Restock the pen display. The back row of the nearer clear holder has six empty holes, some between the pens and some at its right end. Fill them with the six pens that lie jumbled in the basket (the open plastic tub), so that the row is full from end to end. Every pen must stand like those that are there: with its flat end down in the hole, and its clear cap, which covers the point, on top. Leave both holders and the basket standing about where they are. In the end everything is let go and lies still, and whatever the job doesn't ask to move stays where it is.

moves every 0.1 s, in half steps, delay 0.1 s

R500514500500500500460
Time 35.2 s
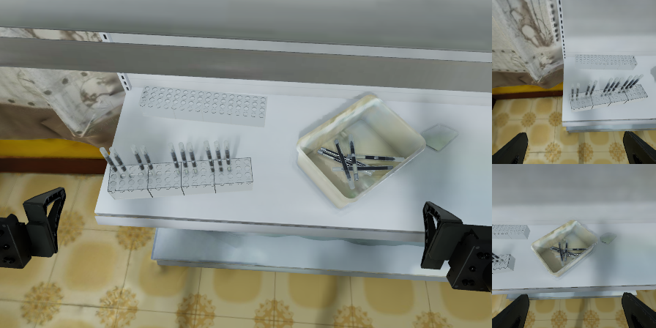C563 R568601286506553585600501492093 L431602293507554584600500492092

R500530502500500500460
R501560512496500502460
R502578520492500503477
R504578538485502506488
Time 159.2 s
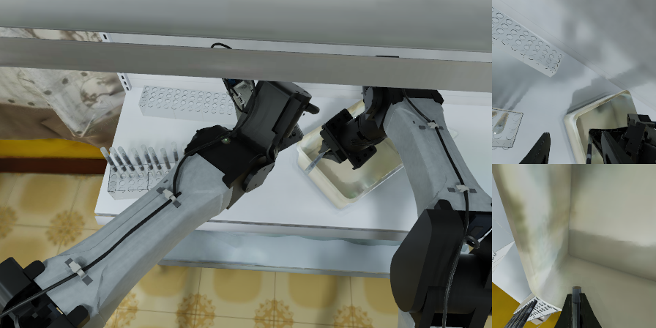C563 R540660337465592516549533419009 L515630337523566572580445525050

R502440502488588516500 L521476459500500470500
R504440504491578513500 L518478462501500474500
R507438505497560510500 L512482464500502480500
R507440505503544506500 L506482467498502484500
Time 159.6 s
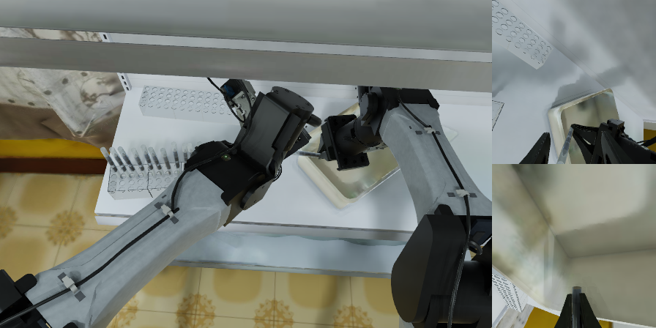C563 R540661336467593518512523404009 L518629334529561574571435526050

R505438507508528503500 L503482471499504488500
R505438507510516501500 L501482474499506492500
R505438507514508500500 L501482476499506494500
R505436507514504500500 L501484476500506496500
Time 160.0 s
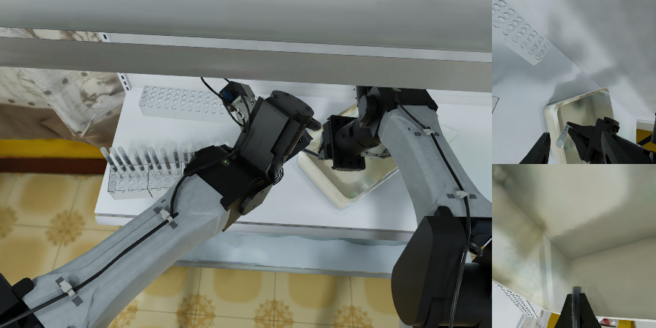C563 R540661335468593519502521402009 L518629334530560574569433527050

R505438507514504500500 L499484476500506496500
R505436507516502500500 L500484482500506496500
R505442507514502498500 L501490490
R505460505510502499500 L501502494
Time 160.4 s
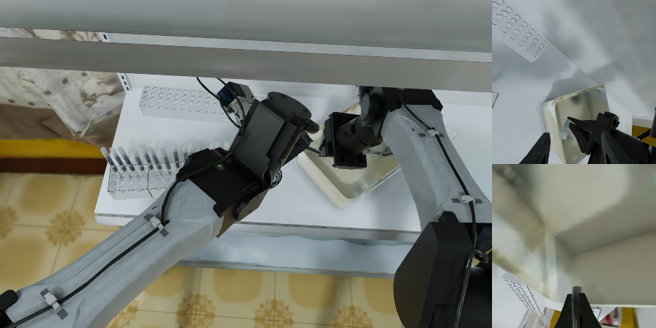C563 R540655336468592524501525403009 L518625331533559573568431525050

R505484505 L500508496
R504496504 L500508498
R504498504
R502498504
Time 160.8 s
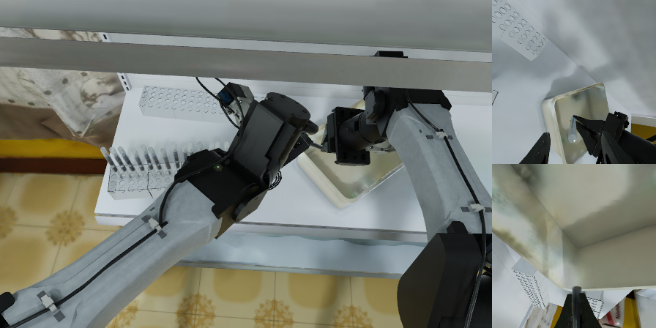C563 R540653336468591525500527404009 L519626331534560573568431525050

R502498504
R502500504
hold
hold
hold
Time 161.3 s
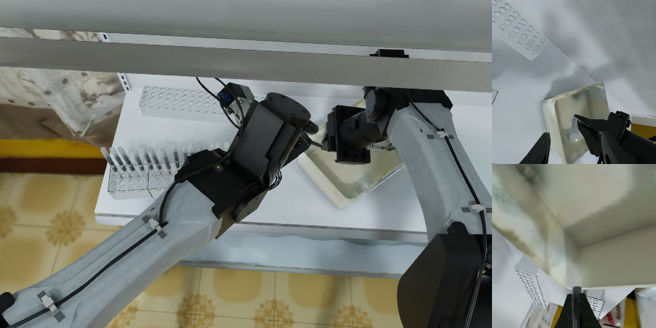C563 R540653336469591526500527404009 L519626331534560573568431525050

hold
L502506500502498502500
L504508502504496500500
L511516505504496500500
L515518510506494499500
L520528514504492500500
L522544516502494502500
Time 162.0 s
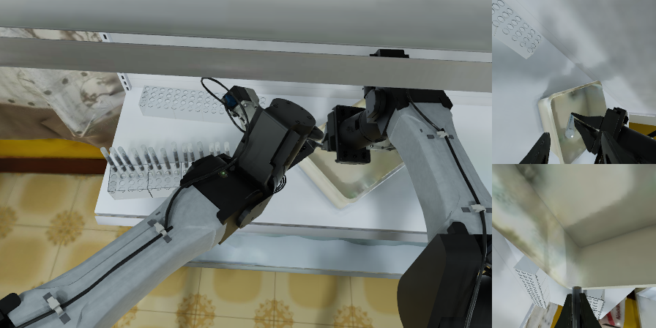C563 R540653337469591526500527404009 L521626330535557574567429522050

L516550516498494502479
L510548515496494504479
L504534514498494504490
L504526514498494502500
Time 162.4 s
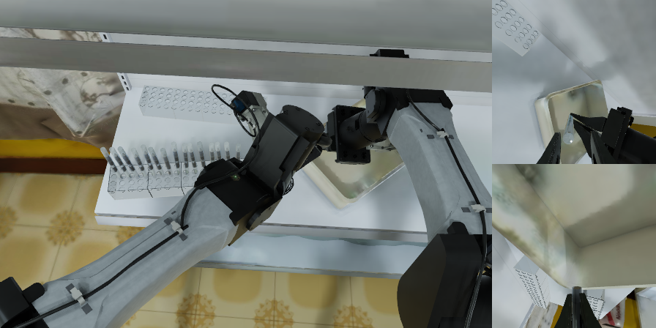C563 R540653337469591526500527404009 L524630331535557574567430523030

L501520512500494502500
L501520512
L501520512
L501520512
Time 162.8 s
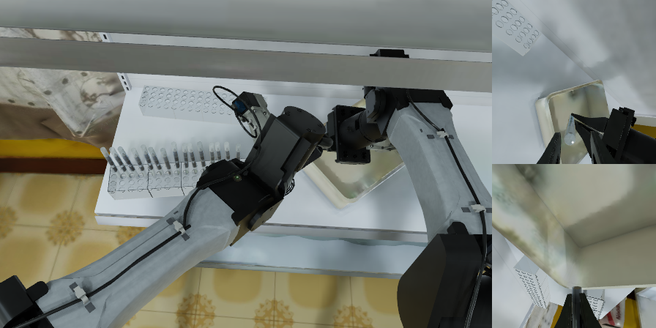C563 R540653337469591526500527404009 L524630331534557575567429523030

L499518510
L501508506
L501498506
L500494504
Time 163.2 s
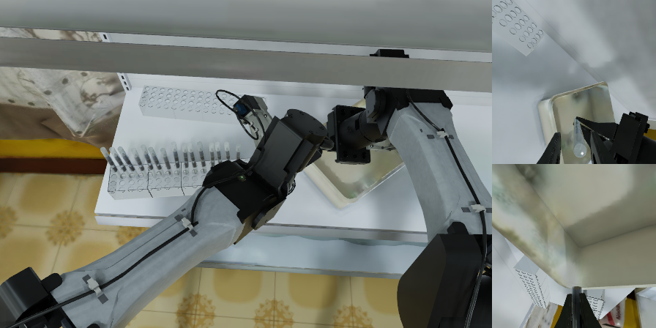C563 R540653337469591526500527404009 L524633332532558575568431524030

L502496502
L502496502
L502496502
L502496502
L502494502
L502494502
L502494502
L502494502
L500494502
L500494502
hold
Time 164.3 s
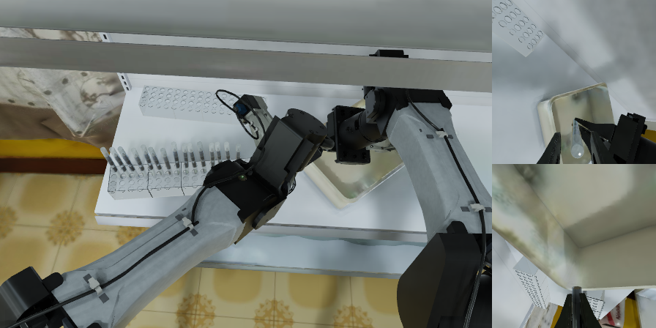C563 R540653337469591526500527404009 L524633332532558575567430524030

hold
hold
hold
hold
L500500500500500500477
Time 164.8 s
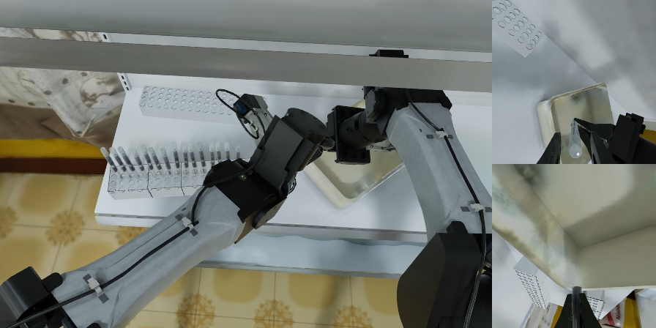C563 R540653337469591526500527404009 L524633332532557575567430524030

L500500500500500500477
L500500500500500500491
hold
hold
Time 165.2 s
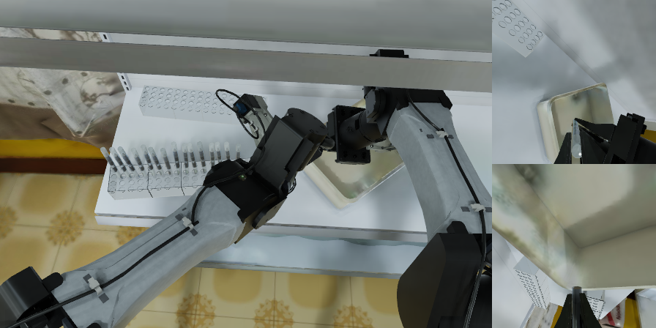C563 R540653337469591526500527404009 L524633332532557575567430524010

hold
R500500500
R500498498
R504488496500500500518 L498498500
R505478493500500500518 L498496502500502502500
R517466492502498500511 L476476517498506520500
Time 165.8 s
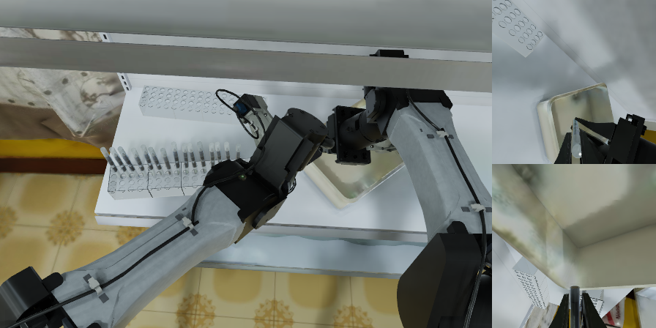C563 R540653336469592524500526403020 L524633332532557575567430524009

R529456491 L453458530496510539500
R547460488 L428448541493518561500
R557462487506498501500 L409452547491524578500
R563462485508498501500 L416484536487532582500
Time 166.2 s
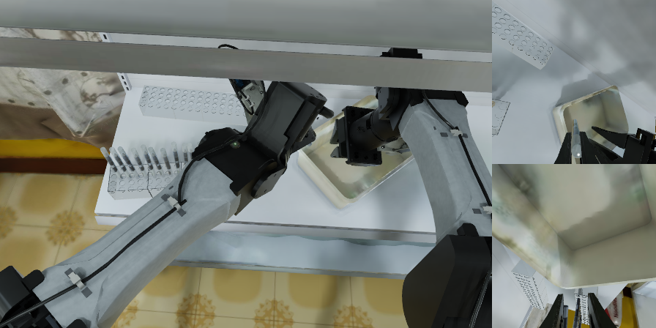C563 R545651333469593522500522403026 L516626335522568570582448525009

R563462485512496501500 L425512527485538582500
R560464481512496501534 L443538513484534570500
R557464473510494503534 L457546507485528558500
R547466468508494503516 L468544500489518540500
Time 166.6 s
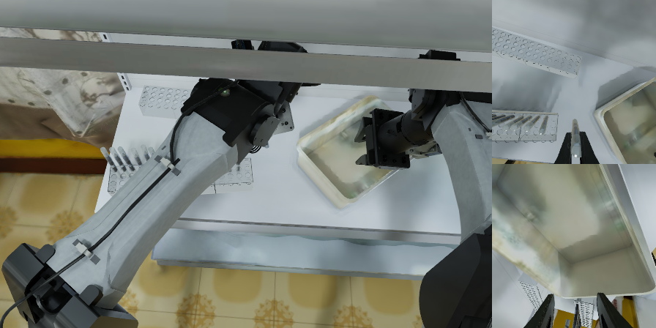C563 R558650331470593523498523403059 L506628338503581559599488511009

R539470469508494503500 L474536499491510527500
R519474476508494503500 L474530499492502519500
R508476479506494503500 L475532497490500515500
R496476482506496503500 L478526501493498511500
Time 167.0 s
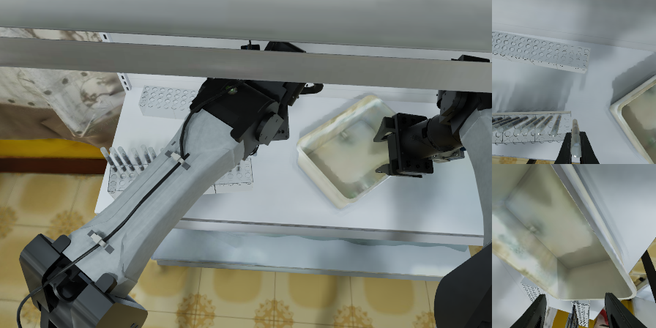C563 R564649329470592524499524403059 L505631338500583556600496507009

R494476485506496503500 L482516502497498508500
R494474487506498503500 L484510500497498508500
R495474489506498503500 L484508500497498506500
R495474489506498501500 L484508500497498506500
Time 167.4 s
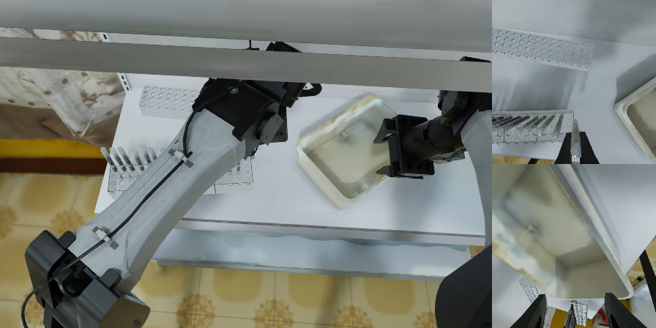C563 R564649329469592523500524403059 L504633338499583555600497507009

R497474488506498501500 L484510500499498506500
R497478490 L486508502499498506500
R497488494 L490508499
L494508499
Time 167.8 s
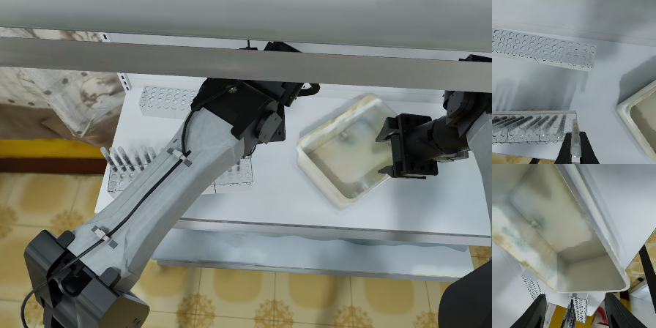C563 R564646327469592526501527404059 L502633338497583555600499507009

R500504500 L496508498
L498506498
L498506498
L498504498
L500504498
L500504498
L500504498
L500504498
L500504498
L500504498
L500504498
hold
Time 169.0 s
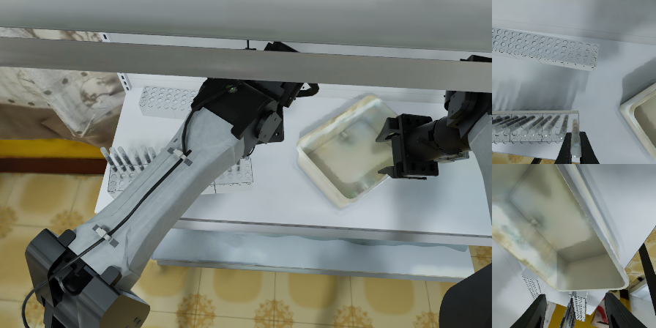C563 R564646327469591526501527404059 L502633338496584555600500508009

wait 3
L502502502500504502500
L502504504500508504500
L504512504499508506500
L505520505498506504500
